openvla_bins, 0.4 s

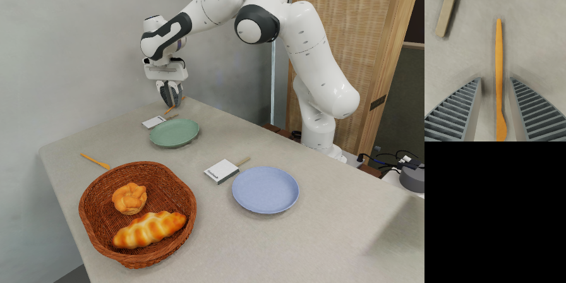R -179 -173 1190, 14 82 56, -90 -14 42, 35. Camera 514, -11 -82 -56

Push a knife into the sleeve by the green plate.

128 128 128 128 128 128 105
